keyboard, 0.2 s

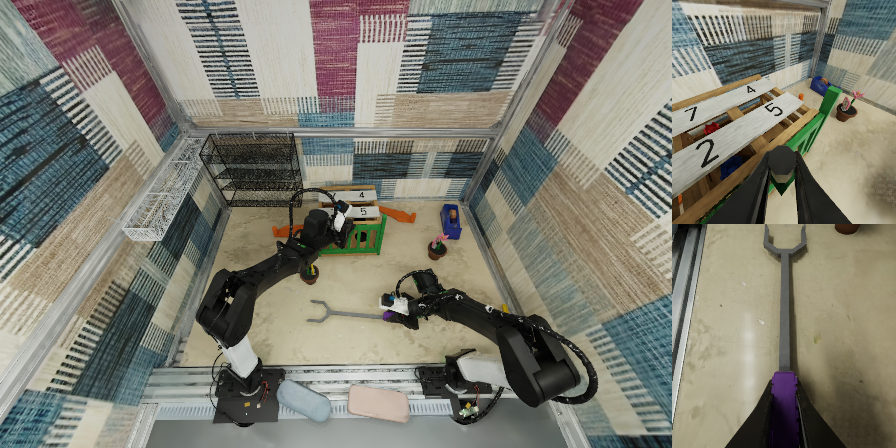R 161 865 306, -67 74 5, 12 4 99, 21. L 31 683 557, 65 35 67, 72 -1 -69, 22. Camera 897, -2 77 64, 100 2 0

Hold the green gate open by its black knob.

R> d23 r4 w4 e7 x21 L> x22
